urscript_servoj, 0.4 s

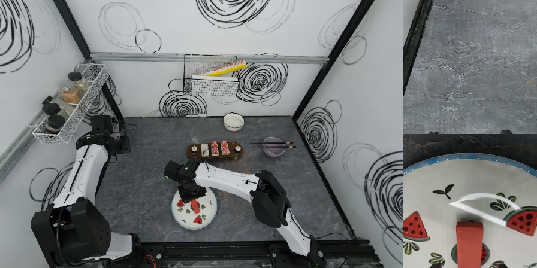R joints 62 131 112 -70 0 40, 207 94 57, 1 1 -100, 38 -92 -1, 44. L joints 14 86 74 -43 -2 0, 377 400 193, 55 15 -82, 25 -97 -1, 47. Camera -57 67 800, 64 -2 -77, -1 -100 1
servoj([1.0805, 2.2820, 1.9514, -1.2198, -0.0072, 0.7033]) # right
rq_move(132) # right
servoj([0.2452, 1.4986, 1.2860, -0.7513, -0.0264, 0.0072]) # left
rq_move(123) # left

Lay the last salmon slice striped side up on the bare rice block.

servoj([1.0813, 2.3029, 1.8930, -1.1443, -0.0064, 0.7032]) # right
rq_move(133) # right
rq_move(124) # left
